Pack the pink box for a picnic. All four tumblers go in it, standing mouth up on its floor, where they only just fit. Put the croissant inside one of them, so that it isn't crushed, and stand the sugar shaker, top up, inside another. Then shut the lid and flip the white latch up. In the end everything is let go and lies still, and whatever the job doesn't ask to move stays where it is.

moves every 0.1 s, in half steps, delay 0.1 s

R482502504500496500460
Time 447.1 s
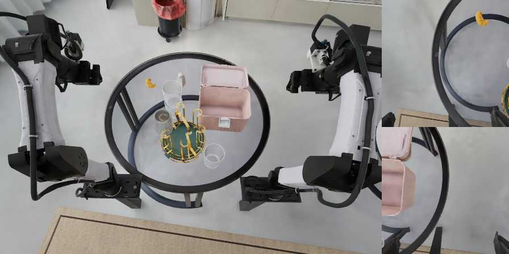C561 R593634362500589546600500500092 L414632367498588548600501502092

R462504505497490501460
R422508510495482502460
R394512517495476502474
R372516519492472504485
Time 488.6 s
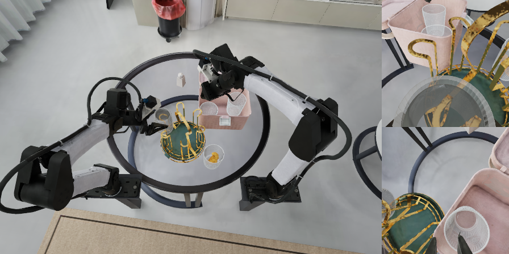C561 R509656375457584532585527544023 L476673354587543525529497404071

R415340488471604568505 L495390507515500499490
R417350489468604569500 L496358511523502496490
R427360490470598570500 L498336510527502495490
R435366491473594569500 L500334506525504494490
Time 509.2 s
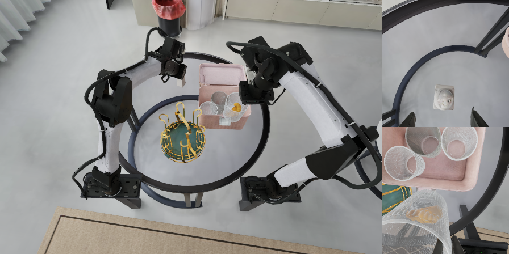C561 R549647358495597522600504505008 L487683426525578558593499462051

R508512605495510496493 L496504501
R502518569495504496493 L496506499
R499518544494502498493 L498506499
R497504525 L499506497
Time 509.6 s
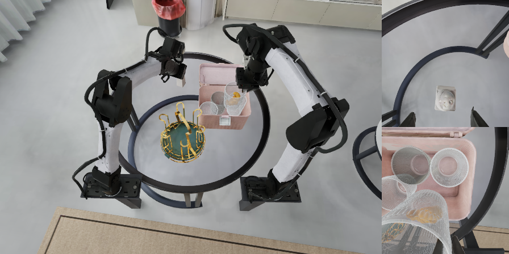C561 R551652373501599515600499500008 L486682427524577559593499463051

R499490519 L499506497
R499482515508500503493 L499506497
R499482515508500503493 L499506497
R499482515508502503493 L499506496
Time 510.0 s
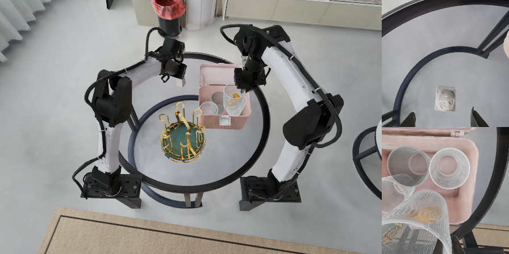C561 R550654374502599512600498500008 L486682427524577559593499463051

R499484515508502503493 L499506496
R500488511506502502493 L499506497
R502494507
R502496505
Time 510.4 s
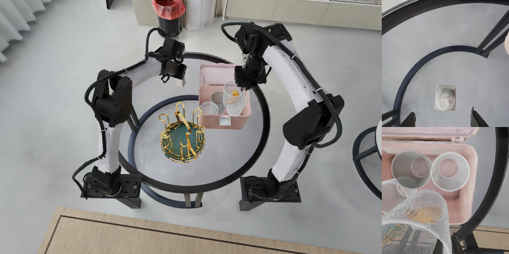C561 R550652375501599515600499500008 L486683427524578558593499463051

hold
hold
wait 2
R501516492501500504493
R502532484498500510494
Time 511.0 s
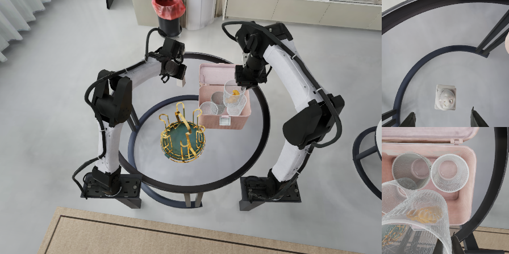C561 R550652376500599516600500499008 L486683426524578558593499463051

R504542472497500509493
R504534459497498509494
R494520457500496511493
R489518455500496511494
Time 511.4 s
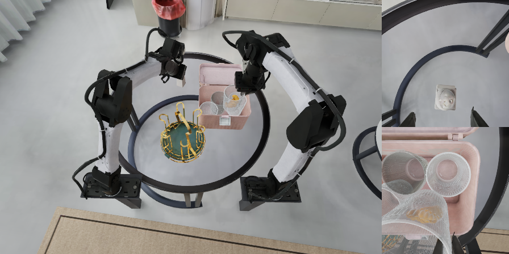C561 R551660375500599515600501498008 L486683426524578558593499463051

R487524459499496508494
R490530464500498506493
R494536475500498506494
R499550478494500504493
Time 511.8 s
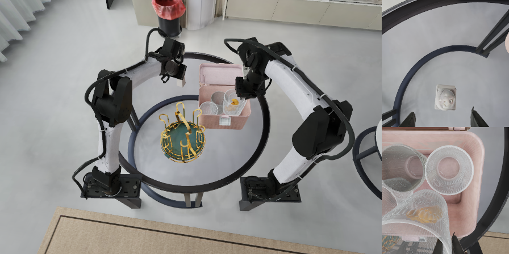C561 R552663373497598518600503498008 L486683426524578558593499463051

R501572481490500503493
R499594478487498502494
R501622475478498496494
R507650470467498490493
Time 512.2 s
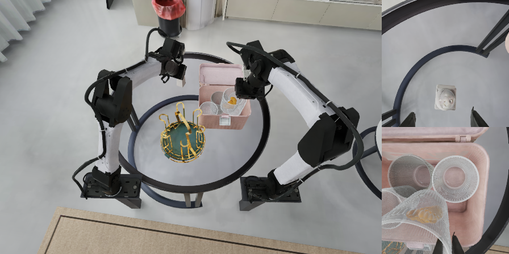C561 R550663374491596528600509500008 L486683426524578558593499463051

R500500500500500500494
R500500500500500500493
R506502494
R502504501
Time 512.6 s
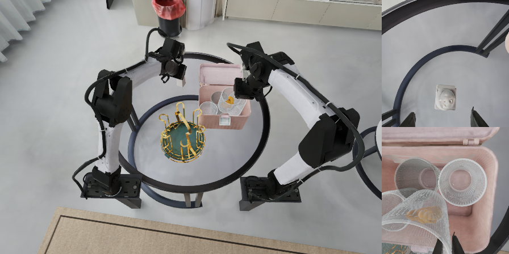C561 R549664375488595529599512500008 L486683426524578558593499463051

R502504501
R502490501494500494493
R500478500487500489493
R503474499484500486493
R505474498482500485493
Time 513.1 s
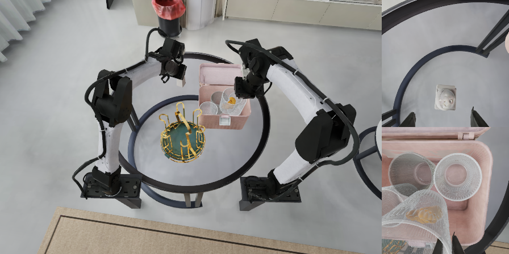C561 R550663374493597522600507499008 L486683426524578558593499463051

R509490480485500488493
R510506467490500492493
R504504478496500499493
R500502489500500500493
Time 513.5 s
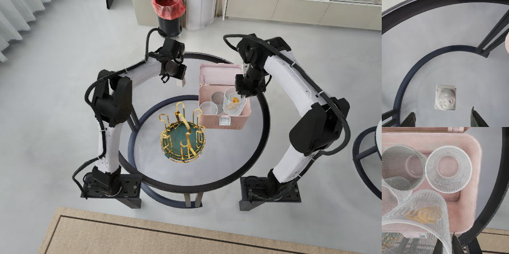C561 R552661373499599514600501498008 L486683426524578558593499463051

R499498491
R498498489
R498498489
R500498489
R500498489
R498498489
R500498489
R499498491
R498496495
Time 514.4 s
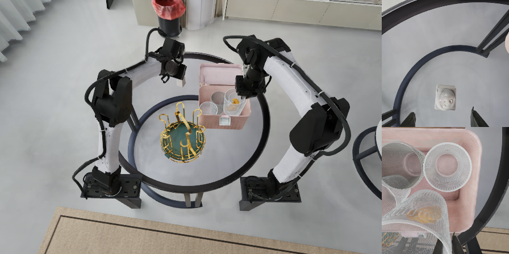C561 R552662372499599514600501498008 L486683426524578558593499463051

R497496497
hold
hold
hold
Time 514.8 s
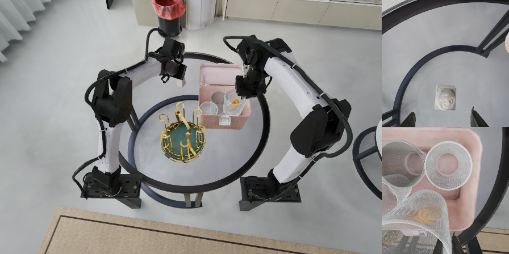C561 R552661372499599514600501498008 L486683426524578558593499463051

hold
R493504491501500503493
R487506483501500504493
R490510481
R492516482
R493524485
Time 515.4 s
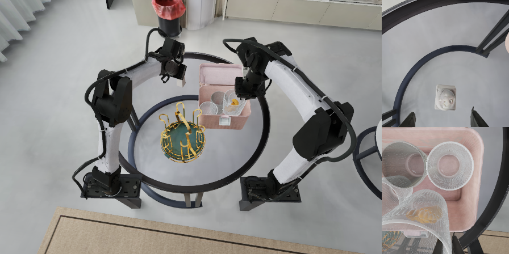C561 R551661371498598518600502498008 L486683426524578558593499463051

R495528485493498502493
R500538489493498502493
R505544493491498501493
R504562495489498500493
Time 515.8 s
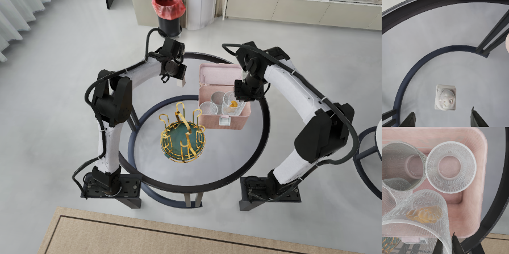C561 R551666371498598519600503497008 L486683426524578558593499463051

R501580496485496499493
R500586494485496499493
R501586492485496499493
R503586491485496499493
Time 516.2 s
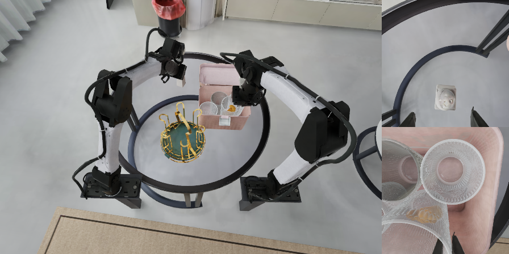C561 R551674372498598520600503497008 L486683426524578558593499463051

R504584489485496499493
R505576487484496498493
R507568486482496496493
R507562488484496496493
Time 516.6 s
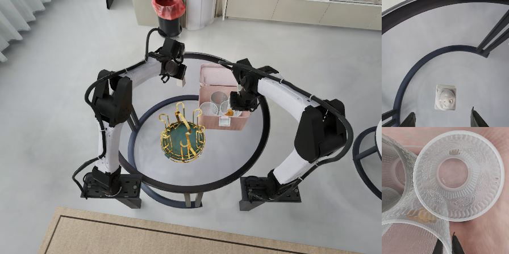C561 R550683372497598520600504497008 L486683426524578558593499463051

R507558488484496496493
R503542491488496498493
R499524496490496498493
R500522494490496498493
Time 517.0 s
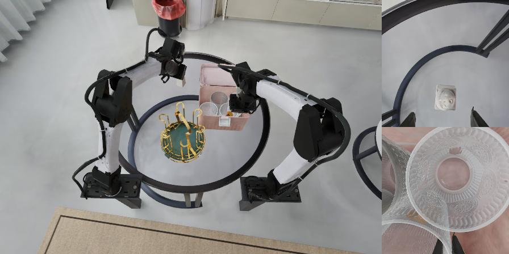C561 R550686372497598520600504497008 L486683426524578558593499463051

R501522496490498498493
R501522496490498498493
R501522496490498498493
R502522494490498498493
R502522494490498498493
R501522496490498498493
R499518496492498499493
R499516496492498499493
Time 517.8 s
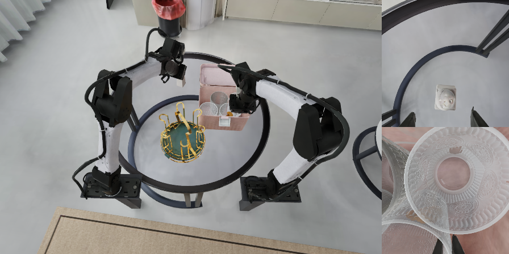C561 R550686372497598519600503498008 L486683426524578558593499463051

R499516496492498499493
R499516496494498498493
R501514496
R502514494
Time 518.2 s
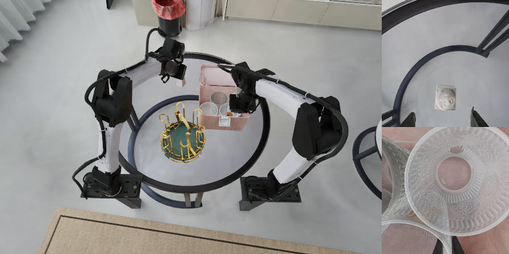C561 R550687372497598518600503498008 L486683426524578558593499463051

R502514494
R502514494
R502514494
R502512494
R502512494
R502514494
R501512496
R502514494
R502512494 L503506514500504500500
R502512494 L509512529500510500500
R502512494 L514518537503510499500
R502512494 L514514537507512498500
R502512494 L505524521504508499493
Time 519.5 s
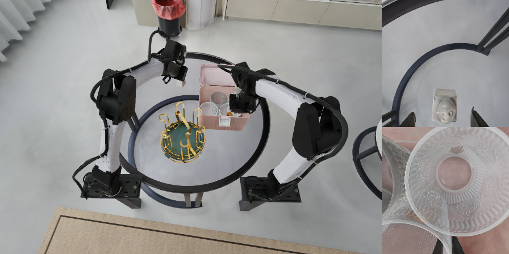C561 R550687372497598518600503499008 L488690429525579556592499460051

R501512496 L498538506500506500493
R504512495 L499516502
R504512495 L502496501500504500500
R502512494 L503486503
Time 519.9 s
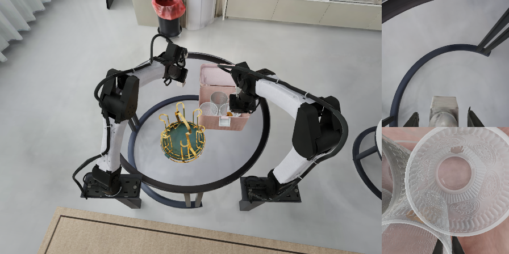C561 R550687372497598518600503499008 L488693430526578557591500459045

R501512496 L502482505
R502512494 L503482503
R504512495 L503482503
R504512495 L503482503
R502512494 L503482503
R502512494 L502482505
R502512494 L502482505
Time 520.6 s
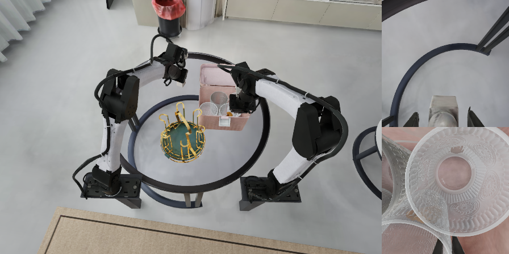C561 R550687372497598518600503499008 L489693430526579556591500458045

R502512494 L502482505
R502512494 L500484506
R504512495 L499488504
R504512495 L499490504
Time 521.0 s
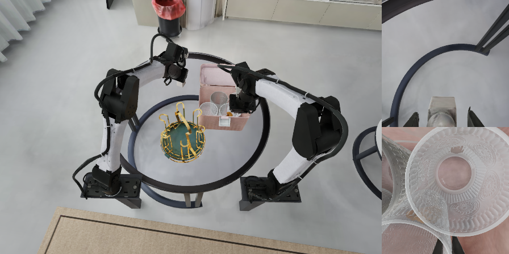C561 R550687372497598518600503499008 L489692430527578556590500457045

R502512494 L497490503
R501512496 L497490501
R502512494 L497494501
R502512494 L500494500
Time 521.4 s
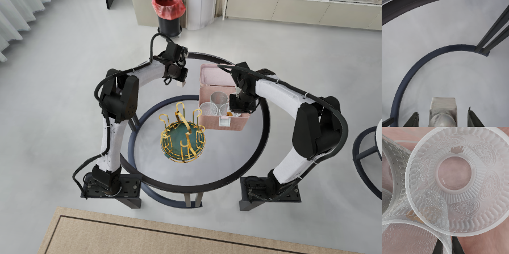C561 R550687372497598518600503499008 L489692431527578556591500457045

R502512494 L500494500
R504512495 L500494500
R504512495 L500494500
R502512494 L500494500
R502512494 L500494500
R502512494 L500494500
R503512497 L500494500
R504512495 L500494500
R502512494496500499514 L500496500500500500495
R502512494496500499511 L500496500500500500495
R502512494496500499508 L502498501500500500490
R500494500 L501496503501500498490
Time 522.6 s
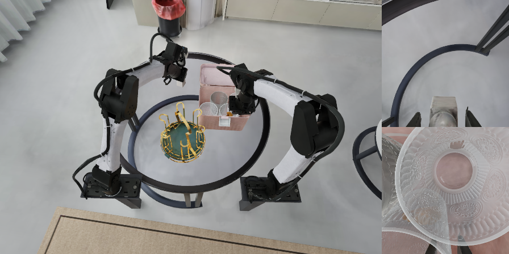C561 R550689372498599515600502499019 L489692430527578556591500457039

R502492501 L501498503501500498490
R502492501 L500500500500500500490
R502492501 L500500500500500500490
R502492501 L500500500500500500490
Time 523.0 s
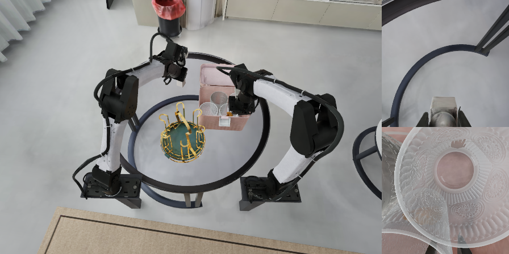C561 R550690372498599514600503499019 L489691431527578556590499457026

R500492500 L500500500500500500495
R500492500 L500500500500500500495
R499470502509500503500 L500500500500500500495
R501446503517500506500 L500500500500500500505
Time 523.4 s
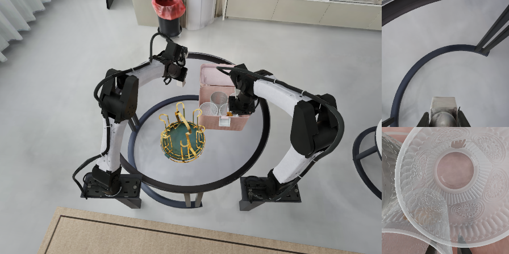C561 R550689372497599515600503499019 L489691431527578556590499457025

R500408513531500514500
R498384523540500519500
R513394545536492524495
R525412566532486529495
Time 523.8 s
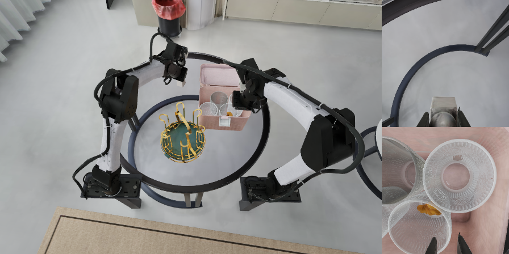C561 R551676373491595530599510499018 L489691431527578556590499457025

R538424599531474539492 L501468503503500499500
R541420615536462547493 L502436505505500498500
R553450624541452551495 L507418492506502500500
R557494619539446550495 L510414478505506504500
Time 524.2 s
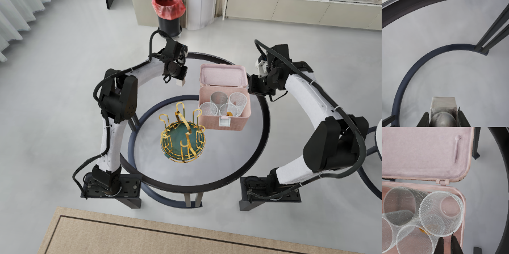C561 R564664391469582548595531509003 L489685430527578556590499457025

R556542603537442550500 L517406449502514511500
R552562598540442549500 L523398432499520519500
R521572599547438551500 L543388416503526520500
R498576606555438554500 L556378416508530518500
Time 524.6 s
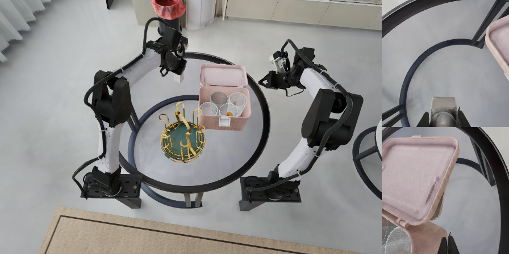C561 R577679408442564549581548533000 L490669420526582551587503451025

R466572600555440552505 L566386413510530514500
R447566587552442551500 L572396413510530512500
R451538565543454541500 L597428416507530505500
R461518548534466534500 L617454419504530499500
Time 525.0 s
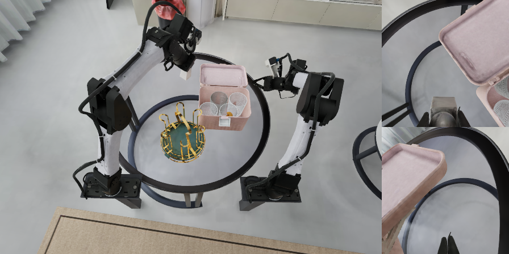C561 R575694422420541544560553560000 L499651406530582549579508439025

R469496527525476524500 L633490427499528491500
R477486515515484516500 L645526436494526487500
R486490510509490510500 L633564451486520491500
R490494511508492507500 L621590461482516496500
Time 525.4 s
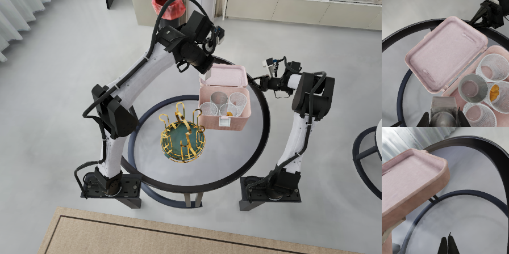C561 R571695425413528540549552570000 L522640393546575547567506426025

R492498510506492506500 L583600477480508501500
R491500512507494505500 L555598490483504505500
R492504505503496503500 L533578497487502506500
R493506502 L523572496488502509500
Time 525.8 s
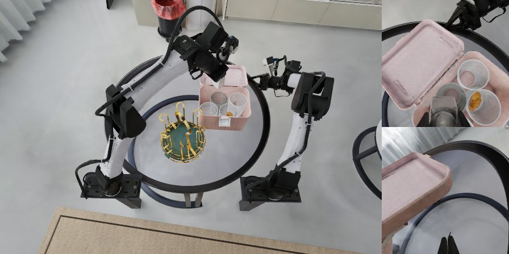C561 R571694426412526539547550573000 L530646390549576543564502423025

R497504501 L519574494488502509500
L519572494488502509500
L517574494488502510500
L517570494488500510500
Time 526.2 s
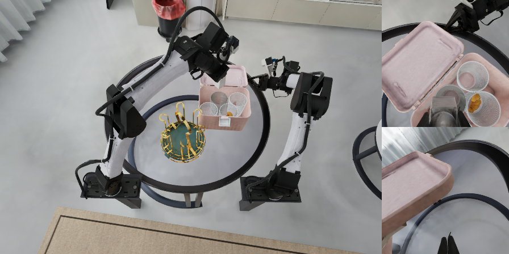C561 R570695426411525538545551573000 L530647391549576542564501423025

L515564493490500509500
L508546495494500506500
L503516499
L501496503
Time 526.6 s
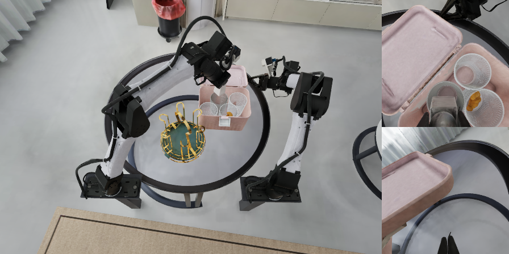C561 R570695426411525538546551573000 L532656389546580538564500423025

L499492502
L499492502
L499494502
L499494502
L499494502
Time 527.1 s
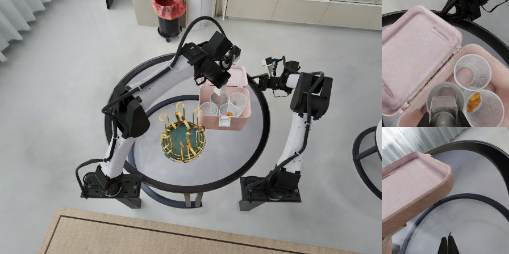C561 R570695426411525538546551573000 L533656390546580538564500423025

L497494501
L497494501
L499496502
L499496502
L504500501499500502500
L509504503497502503500
L514546503493502508500
L516596504489502513500
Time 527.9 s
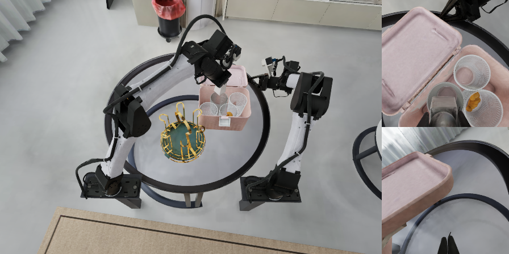C561 R570695426411525538546551573000 L533655390546580538564500423025

L512618502488502515500
L507626498488502515500
L502600494492502510500
L500574494497500503500
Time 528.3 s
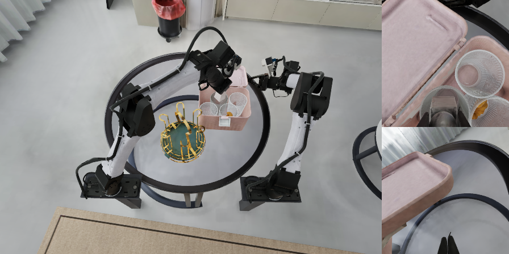C561 R570695426411525538546551573000 L535669391543583535564500423025

L498560493
L495550490
L497530490
L498520493
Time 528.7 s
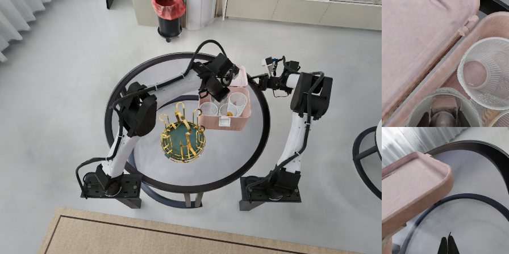C561 R570695426411525538546551573000 L535682391542585533564499423025

L498518495499500502500
L498522495497500503500
L498518495497500503514
L498518495497500503507
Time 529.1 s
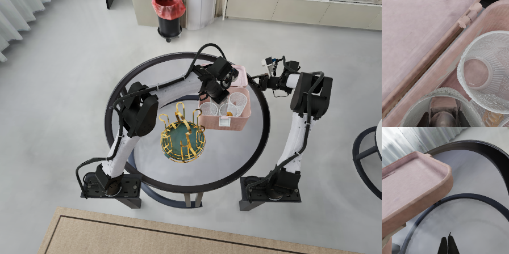C561 R570695426411525538546551573000 L535684391542585533563499423027

L498518495
L498518495
L498518495
L498518495
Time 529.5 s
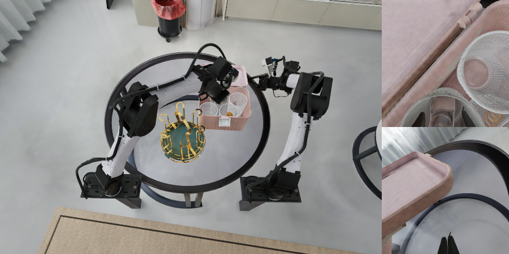C561 R570695426411525538546551573000 L535684391541585533563499423032

L497516497
L499512497
L501510498
L500476500503500497500
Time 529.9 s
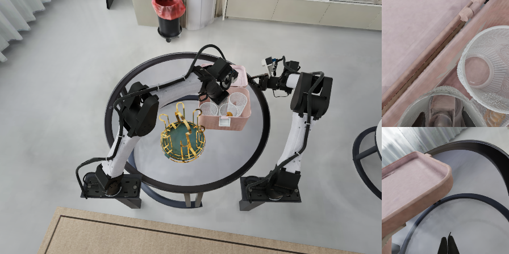C561 R570695426411525538546551573000 L535686390541585532564499423032

L500444500507502492500
L501412498513500488500
L499382497517500483500
L496344488523494478500
L492318480526488475500
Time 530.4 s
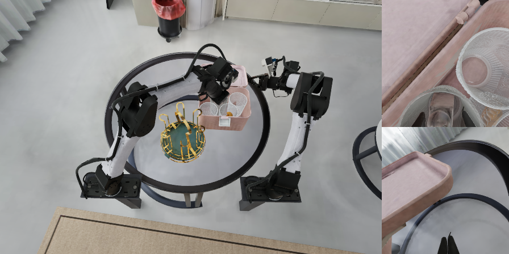C561 R570695426411525538546551573000 L535680389543583535564499423032

L487306472529482474500
L480310467529478474500
L472316466527474474500
L467322467527472472500
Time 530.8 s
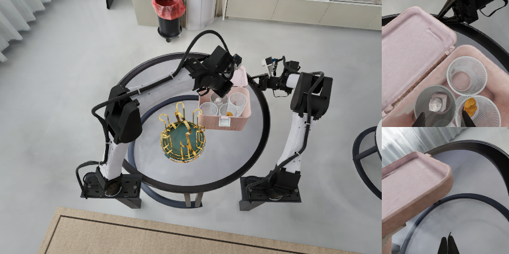C561 R570695426411525538546551573000 L535655384549572549569501428032

L464332470527472474500
L464342470527474474500
L465368479521478478500
L469390486518482481500
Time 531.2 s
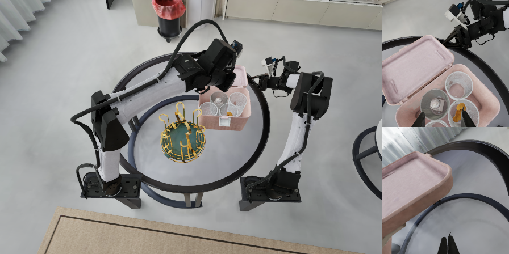C561 R570695426411525538546551573000 L534637379550561561576501436032

L472412496514488484500
L475424497511492487500
L478428496511494487500
L481430495511496487500
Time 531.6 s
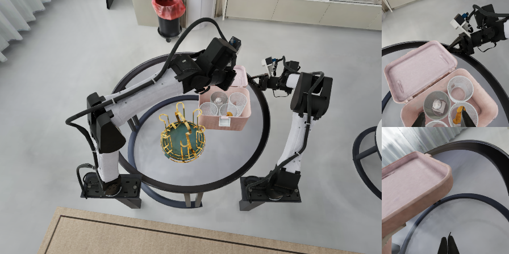C561 R570695426411525538546551573000 L533634379549559564579502439032

L481430493509498488500
L481432493509498488500
L485440495509498488500
L488458498505498493500
